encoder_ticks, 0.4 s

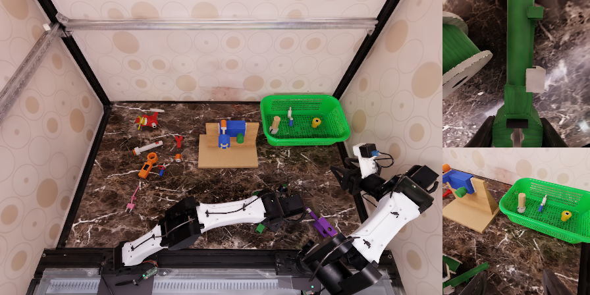R joints -47 68 65 -67 -61 -66, 253 -394 262, 80 40 -45, 43 -90 -2, 53. L joints -76 138 120 -63 -8 -41, 150 -183 42, 18 -13 -97, -56 -83 0, 42. Camera -89 -15 912, 53 0 -85, 0 -100 0
1510,2818,2783,1289,1352,1294,53,1179,3613,3414,1329,1955,1585,42

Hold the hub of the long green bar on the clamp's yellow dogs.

1510,2818,2783,1289,1352,1294,54,1179,3527,3358,1357,1878,1663,0
